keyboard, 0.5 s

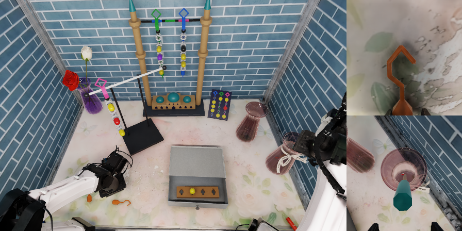R 415 525 308, 32 78 54, 83 4 -55, 49. L -282 828 291, -9 98 20, 91 0 40, 27. Camera 847, -2 76 65, 100 3 0

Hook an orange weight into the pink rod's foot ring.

L> x21
